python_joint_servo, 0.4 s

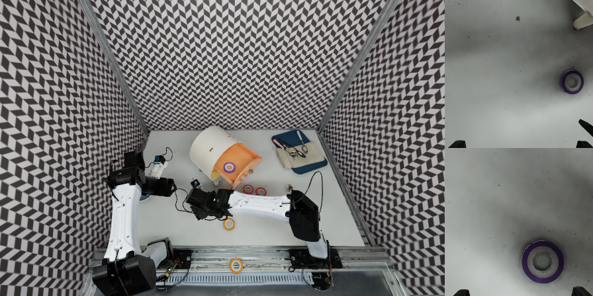R joints 72 118 95 -40 16 32, 196 158 98, 40 32 -86, 60 -80 -2, 73. L joints 15 65 67 -75 20 21, 227 304 202, 35 -26 -90, -20 -96 20, 74. Camera -115 65 882, 63 1 -78, 0 -100 -1
right.servo_j([1.262, 2.058, 1.666, -0.705, 0.286, 0.554])
right.gripper.move(0.073)
left.servo_j([0.255, 1.127, 1.175, -1.313, 0.351, 0.372])
left.gripper.move(0.074)

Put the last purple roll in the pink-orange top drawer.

right.servo_j([1.234, 2.090, 1.635, -0.709, 0.258, 0.517])
right.gripper.move(0.074)
left.servo_j([0.274, 1.120, 1.171, -1.333, 0.396, 0.427])
